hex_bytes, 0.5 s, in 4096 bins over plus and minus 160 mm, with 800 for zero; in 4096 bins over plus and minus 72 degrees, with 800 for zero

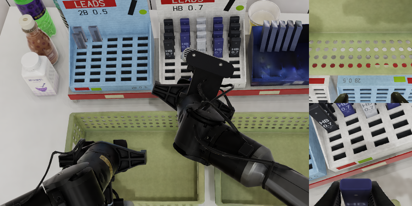R -1 685 374, -4 71 70, 92 30 -25, 19. L -150 699 267, 1 81 59, -100 1 0, 30. Camera 879, -9 89 45, 99 10 0

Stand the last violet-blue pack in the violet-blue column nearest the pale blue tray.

82C7E68B97E085673AED58F386F6D28BE905606B17
